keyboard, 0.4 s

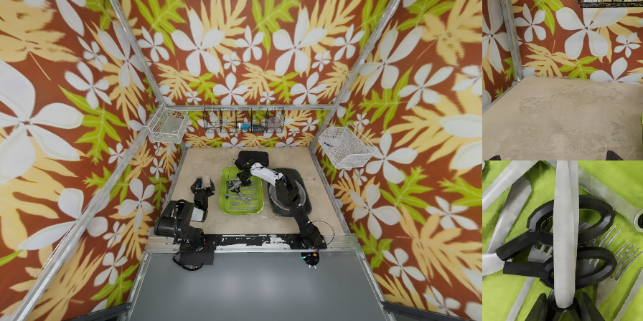R -7 862 477, -27 96 1, -50 -15 85, 30. L -254 782 456, -20 18 96, 98 1 20, 93. Camera 893, 0 78 63, 100 0 0

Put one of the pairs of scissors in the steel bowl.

R> a1 r1 s1 x30
